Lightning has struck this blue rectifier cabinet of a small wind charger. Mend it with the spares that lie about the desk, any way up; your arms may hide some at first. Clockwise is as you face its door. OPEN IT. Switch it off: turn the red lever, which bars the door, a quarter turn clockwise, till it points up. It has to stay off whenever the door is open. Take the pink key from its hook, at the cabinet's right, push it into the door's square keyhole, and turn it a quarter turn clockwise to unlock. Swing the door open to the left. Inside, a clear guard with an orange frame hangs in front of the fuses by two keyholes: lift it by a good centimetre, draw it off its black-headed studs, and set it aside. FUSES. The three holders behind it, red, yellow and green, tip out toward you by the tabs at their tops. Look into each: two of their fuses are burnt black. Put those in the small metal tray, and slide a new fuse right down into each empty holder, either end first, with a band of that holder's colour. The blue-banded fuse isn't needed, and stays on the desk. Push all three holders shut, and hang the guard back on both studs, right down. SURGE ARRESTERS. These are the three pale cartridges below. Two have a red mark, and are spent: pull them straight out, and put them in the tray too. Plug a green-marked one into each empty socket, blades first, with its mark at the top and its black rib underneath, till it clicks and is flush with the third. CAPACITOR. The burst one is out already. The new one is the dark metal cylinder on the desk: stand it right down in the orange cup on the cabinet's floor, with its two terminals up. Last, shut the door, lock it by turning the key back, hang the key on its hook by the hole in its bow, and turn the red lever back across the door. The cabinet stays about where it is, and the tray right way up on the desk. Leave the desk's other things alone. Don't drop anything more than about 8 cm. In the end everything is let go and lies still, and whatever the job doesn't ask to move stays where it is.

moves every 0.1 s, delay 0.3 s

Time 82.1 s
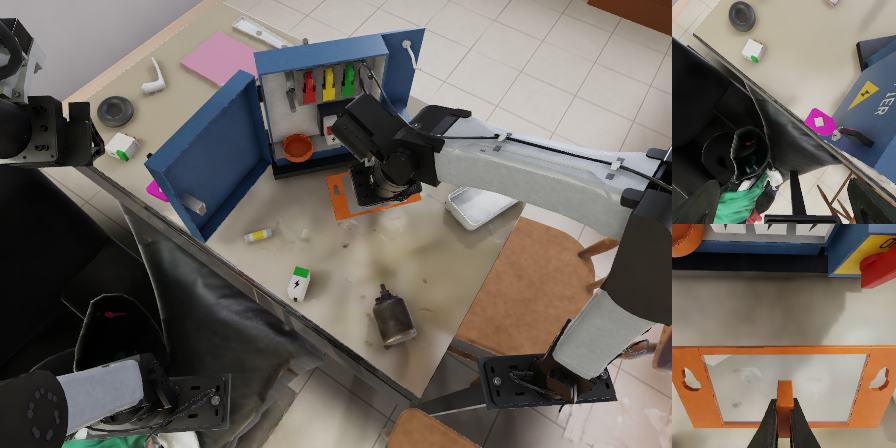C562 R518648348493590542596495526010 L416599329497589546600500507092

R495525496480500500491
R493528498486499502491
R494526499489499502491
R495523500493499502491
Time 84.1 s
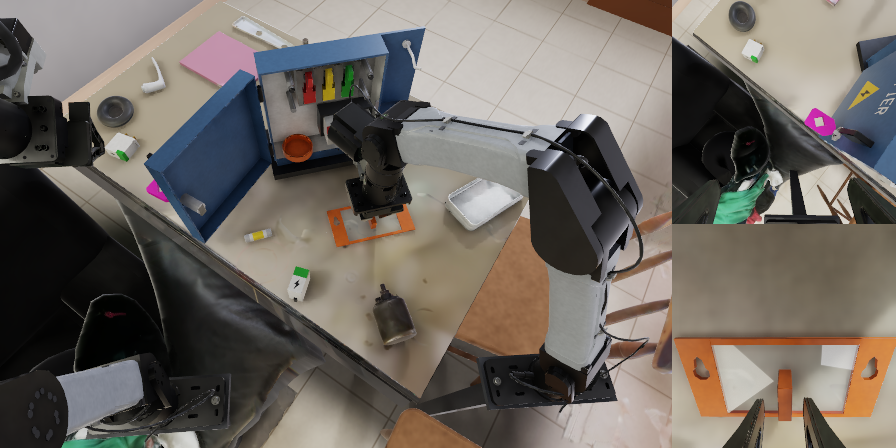C562 R518667344497600506597501525029 L416599329497589546600500507092

R500503499
hold
hold
hold
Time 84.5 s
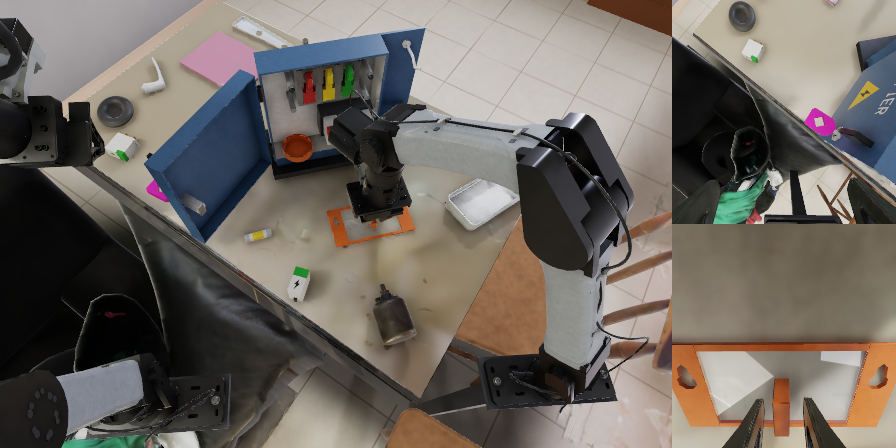C562 R519670344498600503597501525030 L416599329497589546600500507092

R500484500
R500468500
R495454506506500502500
R488446513512499506500
R487445518519499507500
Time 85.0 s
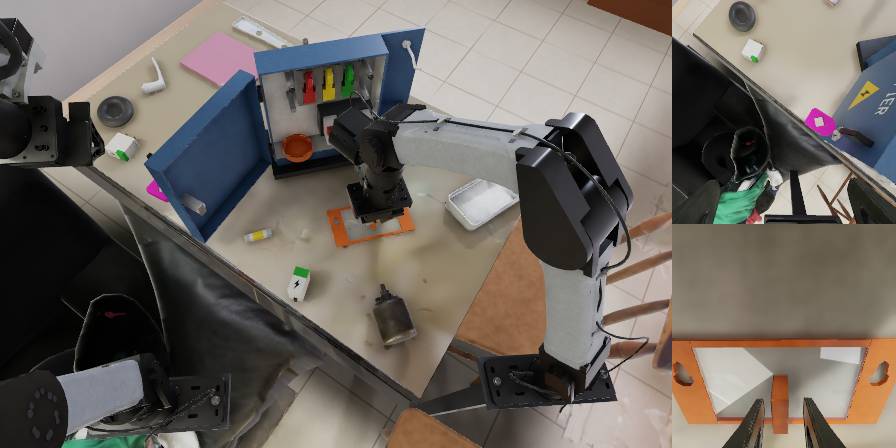C562 R520669342500600500597500525030 L416599329497589546600500507092

R488444523525500508500
R488447524528500508490
R491450523528501507490
R497456519526502505495
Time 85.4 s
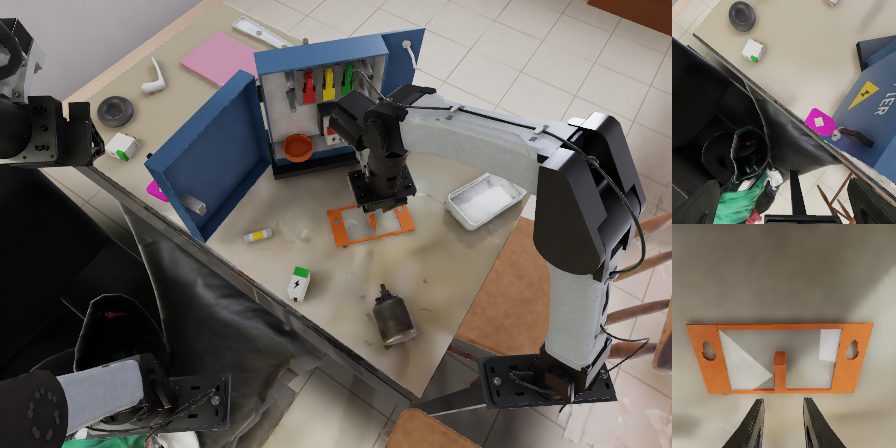C562 R519660345498600507597500526030 L416599329497589546600500507092

R499460518526502504500
R499460517526502504500
R499458517526502504500
R500457517526502504500
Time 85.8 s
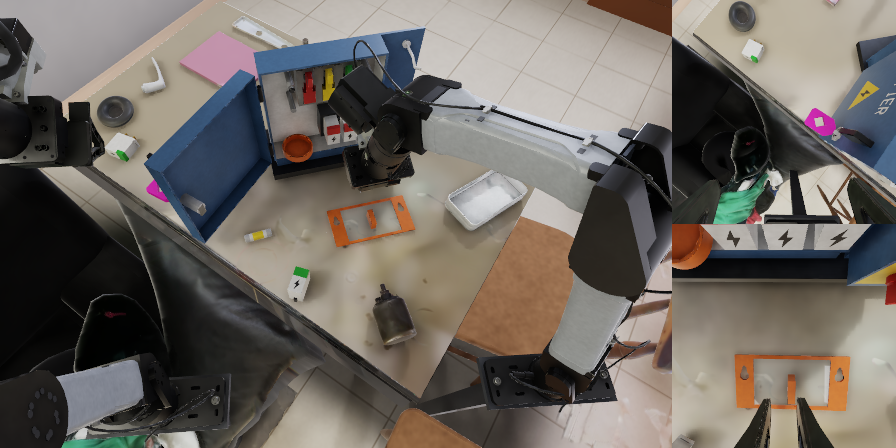C562 R514648353488594533596503527020 L416599329497589546600500507092

R500456517526502504500
R501457515526502504500
R501457515526502503500
R502457514525502503500
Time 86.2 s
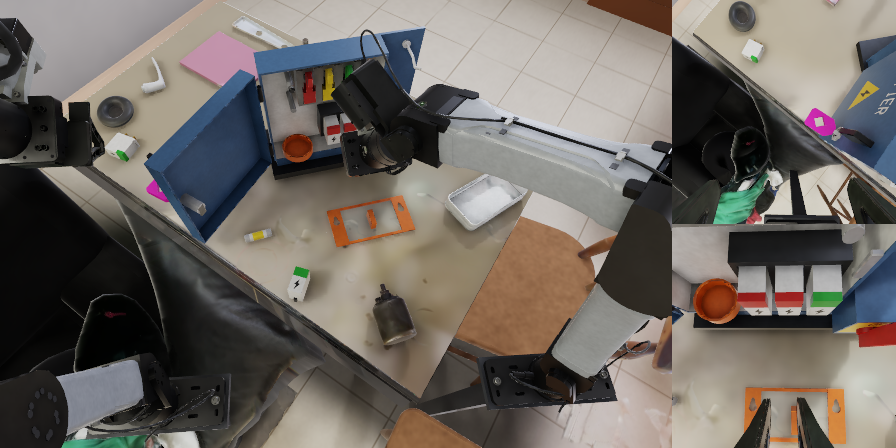C562 R511638360482581556596503527020 L416599329497589546600500507092

R502457514525502503500
R504457516524503503500
R505458518524503502500
R506468515517503500500
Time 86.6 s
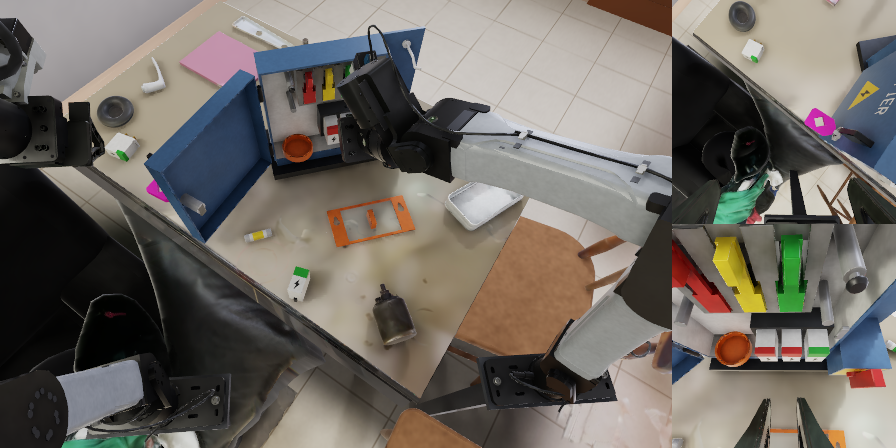C562 R509630366478565573596503527020 L416599329497589546600500507092

R507480510510502498500
R506486508505502499500
R505488509504502500500
R503489510503502501500
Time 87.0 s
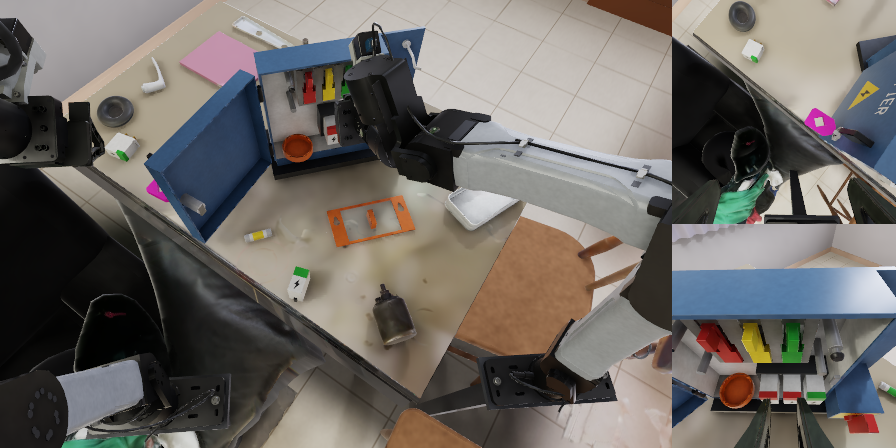C562 R507620372475545586596502527020 L416599329497589546600500507092

R500489511503502501500
R497489510503502502500
R496486508503501502500
R497483506504501503500
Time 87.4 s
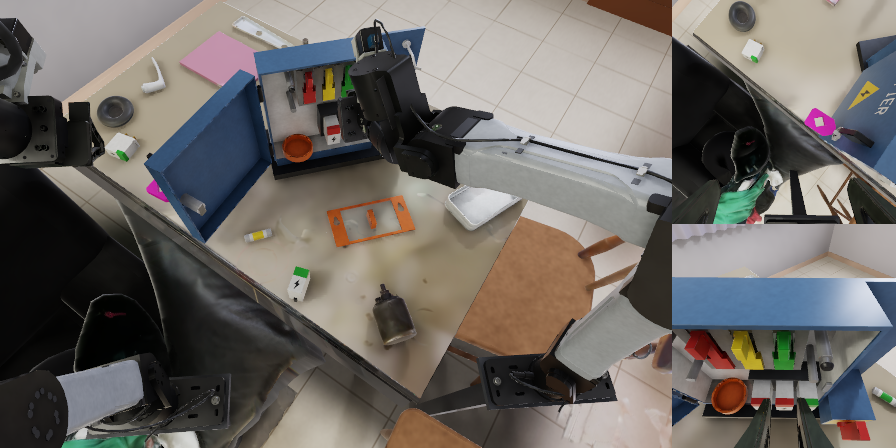C562 R508620375476544587596499527020 L416599329497589546600500507092

R498482505504501503500
R499483504504501503500
R499484504503501503500
R499484504503501503500
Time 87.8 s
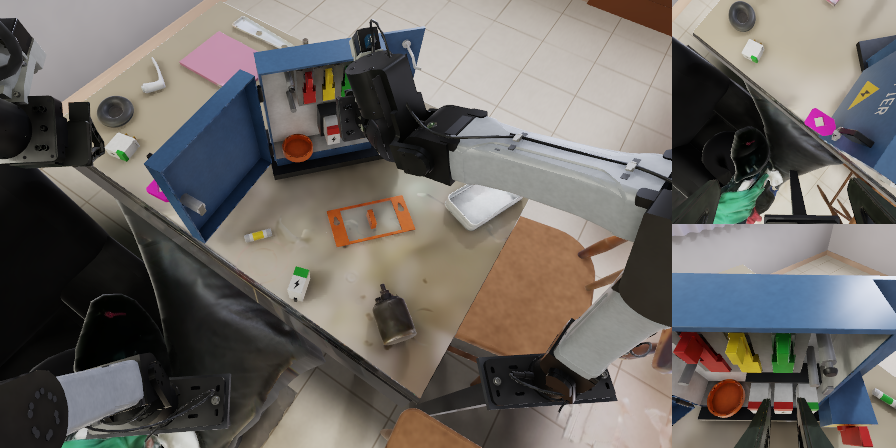C562 R508621376477544587596498527020 L416599329497589546600500507092

R499486503503501503500
R500491501
R501495500
R501495500
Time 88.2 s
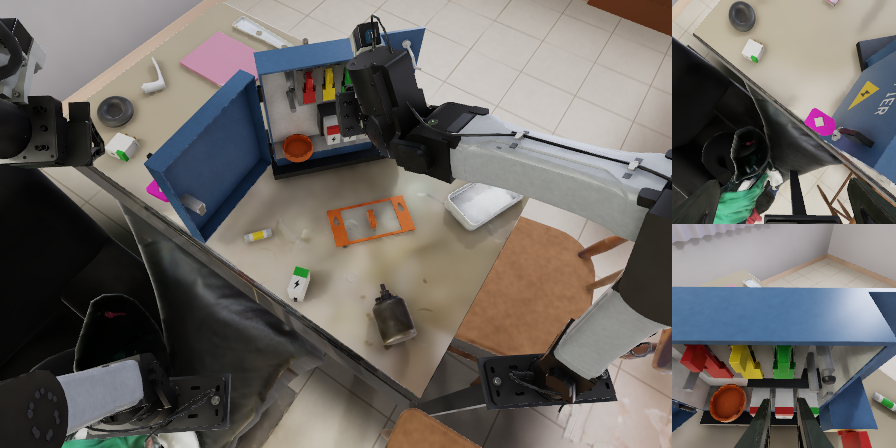C562 R507619377476543587596499527020 L416599329497589546600500507092

R501495500
R501495500
R501496500
R501497500
R500497500
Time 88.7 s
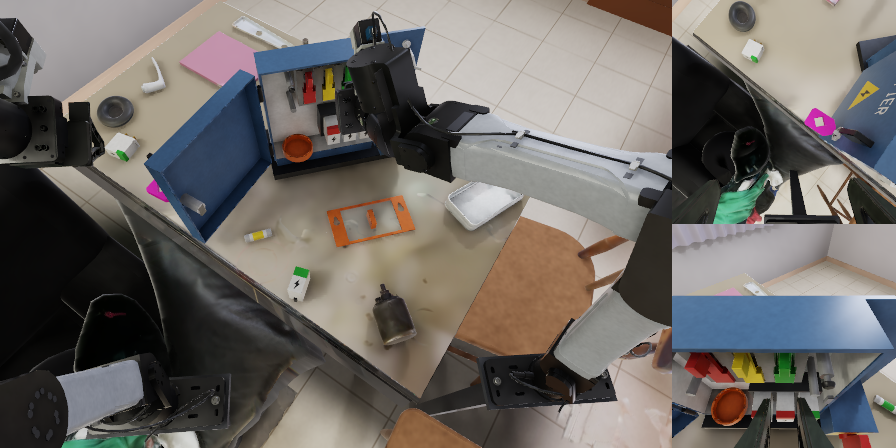C562 R507618377476542588596499526020 L416599329497589546600500507092

R500497499
R500497499
R500498499
R500498499
R500498499
R500498499
R500498499
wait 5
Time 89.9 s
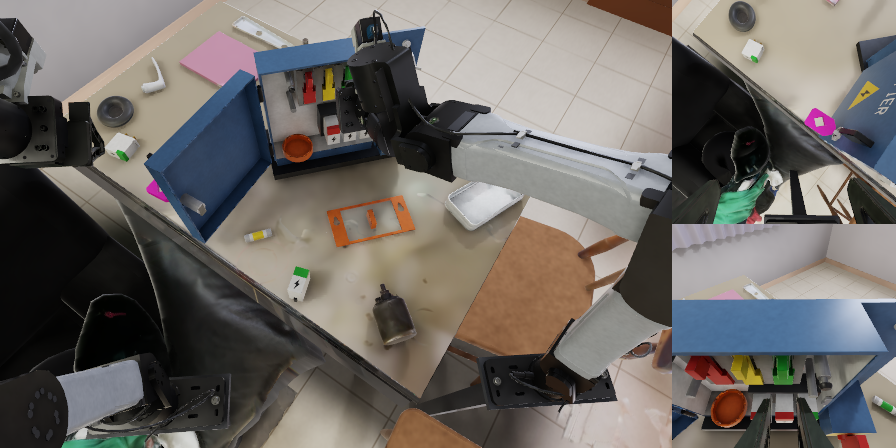C562 R508617377477541588597499526020 L416599329497589546600500507092

hold
R499501505
R498502510
R497501509
R497506512
R495512512498500498500
R494515513497499497500
